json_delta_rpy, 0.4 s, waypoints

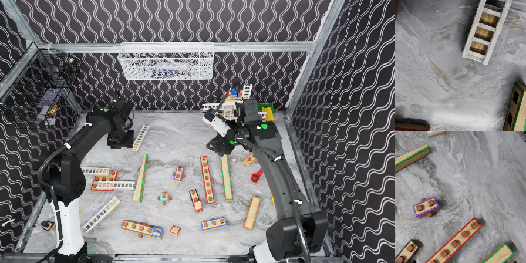R 360 -159 280, 41 56 -72, 81 -58 2, 70. L 446 219 111, 18 5 -98, 8 -100 -3, 45. Camera -101 -108 914, 62 1 -79, 1 -100 -1

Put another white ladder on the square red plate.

{"right": {"position": {"x": 0.0, "y": 0.0, "z": 0.1}}, "left": {"position": {"x": 43.0, "y": -7.6, "z": -12.4}, "rotation": {"roll": -1.1, "pitch": -4.1, "yaw": -18.5}}}
